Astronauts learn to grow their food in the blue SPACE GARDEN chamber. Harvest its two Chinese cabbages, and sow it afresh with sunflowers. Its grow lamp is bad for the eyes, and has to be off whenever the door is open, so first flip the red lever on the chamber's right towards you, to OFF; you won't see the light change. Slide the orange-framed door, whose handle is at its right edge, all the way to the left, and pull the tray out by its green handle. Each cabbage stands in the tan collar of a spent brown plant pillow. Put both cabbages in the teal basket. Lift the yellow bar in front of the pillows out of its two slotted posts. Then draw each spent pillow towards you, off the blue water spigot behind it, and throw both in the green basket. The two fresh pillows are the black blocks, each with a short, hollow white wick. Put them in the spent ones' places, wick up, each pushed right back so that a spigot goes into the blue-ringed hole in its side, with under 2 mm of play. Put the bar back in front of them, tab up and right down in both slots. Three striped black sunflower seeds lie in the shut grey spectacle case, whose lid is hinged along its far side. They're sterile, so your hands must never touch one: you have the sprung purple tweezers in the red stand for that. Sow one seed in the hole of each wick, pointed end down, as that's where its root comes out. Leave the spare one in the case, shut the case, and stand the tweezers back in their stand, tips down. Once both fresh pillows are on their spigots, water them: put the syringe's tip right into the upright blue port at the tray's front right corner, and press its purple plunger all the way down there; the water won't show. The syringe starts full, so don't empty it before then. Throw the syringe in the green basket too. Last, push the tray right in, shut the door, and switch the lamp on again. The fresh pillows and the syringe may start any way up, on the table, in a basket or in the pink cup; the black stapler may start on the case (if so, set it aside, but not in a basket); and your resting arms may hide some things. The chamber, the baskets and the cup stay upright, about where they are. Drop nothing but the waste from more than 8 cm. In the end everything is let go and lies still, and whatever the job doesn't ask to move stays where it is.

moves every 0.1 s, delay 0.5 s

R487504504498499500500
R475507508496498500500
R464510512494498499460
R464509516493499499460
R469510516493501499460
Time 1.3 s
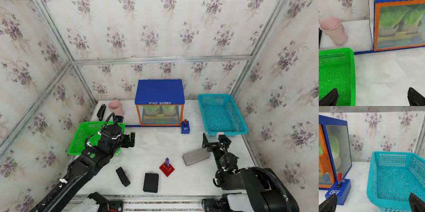C549 R564677351497498600600498503096 L444658343510560579599501486096

R471513518492502499471
R470517519490502500481
R470516520490501500495
R474518525489500500500
R479521529487500500500
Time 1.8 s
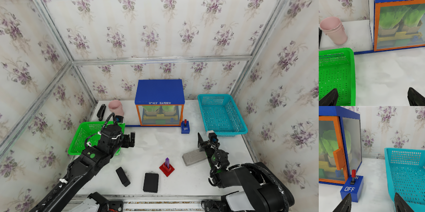C549 R551680354490504599599497510052 L444658343510560579599501486096

R482523529486499499500
R486518519489499500500
R492517516490498500500
R496516516491497500500
R497514518492496500500
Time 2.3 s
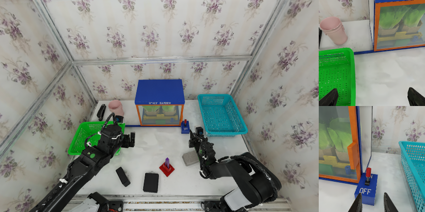C549 R538685362487515598599496513029 L444658343510560579599501486096

R499510517493497501500
R498509514495497501500
R497507512495497501500
R497506511496497501500
R497504511497498501500
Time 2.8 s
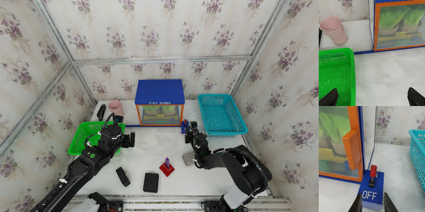C549 R535691370487528595599497515029 L444658343510560579599501486096

R498504511497498501500
R498504510497498501500
R499502508
R498501506
R498500504
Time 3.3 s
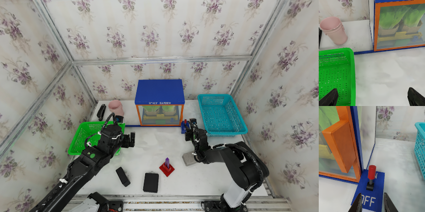C549 R535694374484534593598498517029 L444658343510560579599501486096

R498499504
R498498505
R498498505
R499498504
R500499502
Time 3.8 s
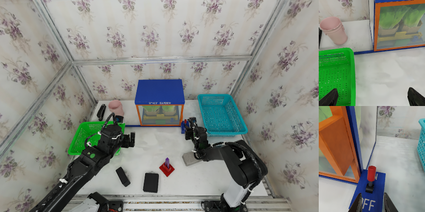C549 R535696376483537591598498519029 L444658343510560579599501486096

hold
hold
hold
R497502511
R495505522
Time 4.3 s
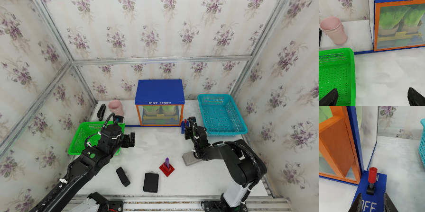C549 R535696377482537591598499519029 L444658343510560579599501486096

R494506527
R496506524
R496506519
R496508517
R497507511
R499505504
R500502500
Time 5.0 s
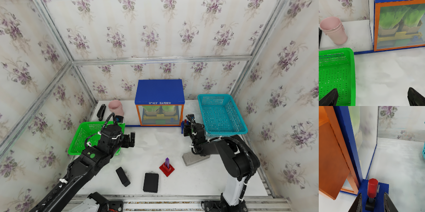C549 R533697384482536591598500519029 L444658343510560579599501486096

hold
R500501499500500499482
R500501499500500499482
R500501499500500499491
R500501499500500498495
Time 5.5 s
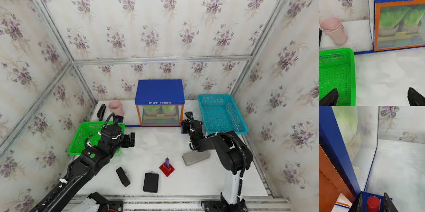C549 R532699390482536592598500519029 L444658343510560579599501486096

R500501499500500498495
R500501499500500498495
R500501499500500498505
hold
R501500492
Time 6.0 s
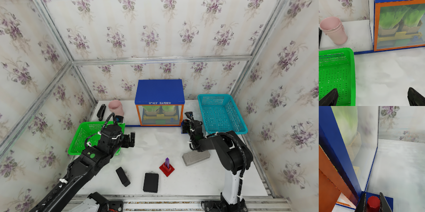C549 R532699389482536591598501519017 L444658343510560579599501486096

R502499485
R502499478
R502499472
R502501468
R502503468498499498500
R501505470
R501505470498500502500
R501503476497501504500
R500501482497502506500
R499500487497501506500
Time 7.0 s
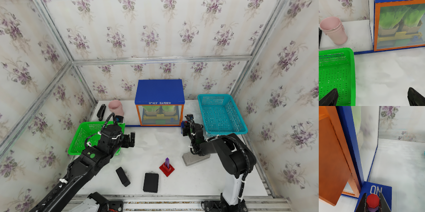C549 R532698383483535592598498519015 L444658343510560579599501486096

R499500487497501506500
R499500487497501505500
R499500487497501505500
R499500488497501505514
R499500488497501505513
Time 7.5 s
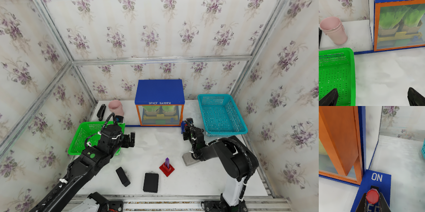C549 R533700378483535592598494520015 L444658343510560579599501486096

R499497492499501505508
R499493498501501505500
R500493501502501503500
R500496501
R501492495
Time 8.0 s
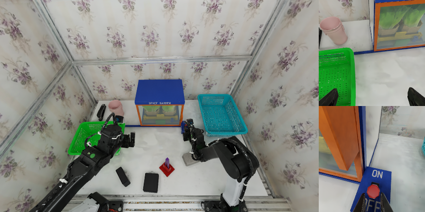C549 R533701376483537591598495520024 L444658343510560579599501486096

R502488490
R503482483
R504481480
R504490485
R503500493
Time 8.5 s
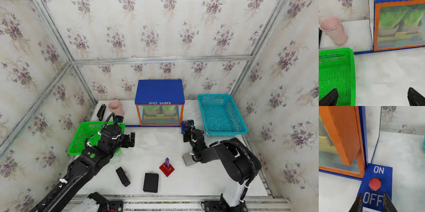C549 R532700374483538591598499519027 L444658343510560579599501486096

R502509498496500498500
R501511498496500498500
R501509499497500498500
R501507500
R501506500
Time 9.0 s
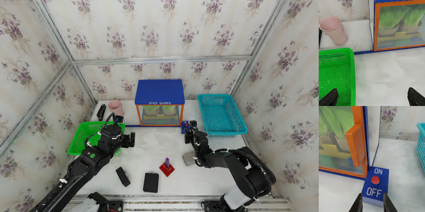C549 R533692369482533593598500519027 L444658343510560579599501486096

R501505500
R500504500
R500504501
R500503501
R500502501
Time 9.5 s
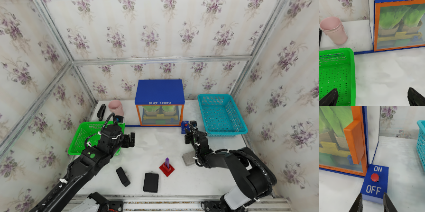C549 R533693368482535592598500519027 L444658343510560579599501486096

hold
hold
hold
hold
hold
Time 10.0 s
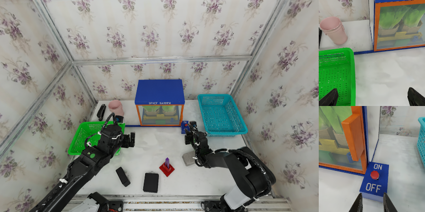C549 R534694368482537591598500519027 L444658343510560579599501486096

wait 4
R500498501
R500498501
R499498501
R499498500
hold
hold
hold
R498485499501500501472 L487500495500495500500
R495470498502500501472 L475500490500491500500
R495468498502500501491 L474500489500491500500
R493467504503500501500 L465500486500487500500
R494478509 L459501485500484500500
R495486512499500499500 L454504483499482501500
R495494517 L451503481499481501500
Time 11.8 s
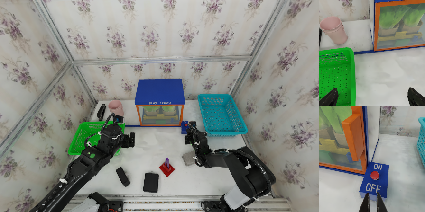C549 R533694368483537591598499519005 L444658343510561579599501487096

R496503522 L451503480499481501500
R496512525496499499500 L452504480499482501500
R492514524496499499500 L467505485499487501500
R486510521 L482505491498493501500
R475505513 L493505495498497501500
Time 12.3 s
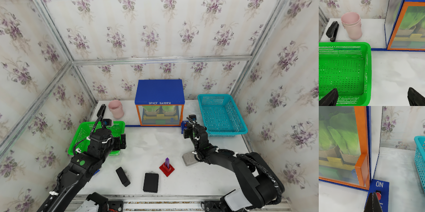C549 R531680373482531593598500519000 L431657338498560580600500502096

R470504505 L495503497
R463504498 L495502497
R459504497 L496502498
R454504497 L496502498
R452504497 L497502499
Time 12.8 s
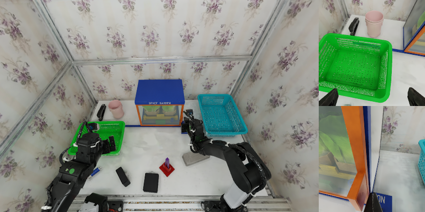C549 R528682383484532593598499518000 L418656333485559579598500518096

R453504497 L497501499
R454504497
R454504497
R454504497
R468504497
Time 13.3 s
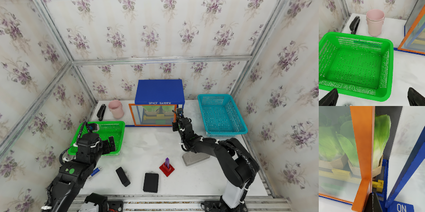C549 R514682384483532593598497518000 L417657333485560578598500519096

R468505497
R466505498
R456506498
R464507495
R464509493497498500500
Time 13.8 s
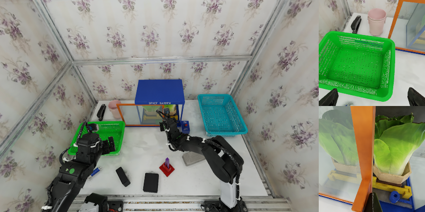C549 R495682385482532593598497520000 L417657333483560578598501520096

R463509494497499499500
R457509497497500499500
R465510495497499499500
R465511493496499499500
R464511494496499499500
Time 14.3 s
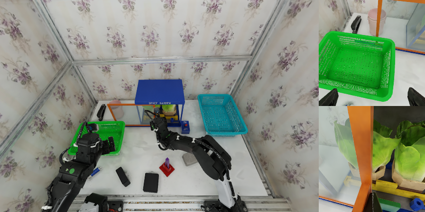C549 R482681386483530594598498519000 L417657333483560578598501520096

R470511496497500499500
R472513493496499498500
R477514492496499498500
R477512495496499498500
R476512494497499498500
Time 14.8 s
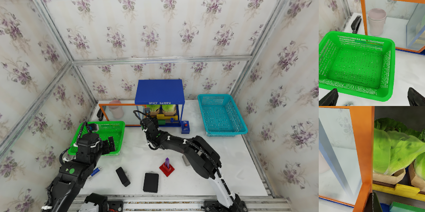C549 R468680386483530594598498518000 L417657333483560578598501520096

R475513494497499498500
R475513494497499498500
R482513494496499499500
R489513493496499498500
R493513493496498499500
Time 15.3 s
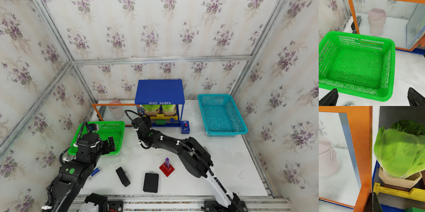C549 R459680387483530594598498518000 L417657333483560578598501520096

R492513493497497499500
R498509480497497499500
R504505467497497499500
R517505462497493499500
R527488466499491502500
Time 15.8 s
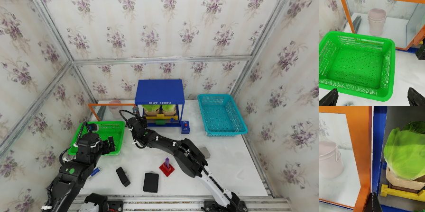C549 R453680387485530594599498517000 L417657333483560578598501520096

R531470479502491507500
R535465493504489509540
R537473500503486508540
R538486501502484505532
R537492503501481504509
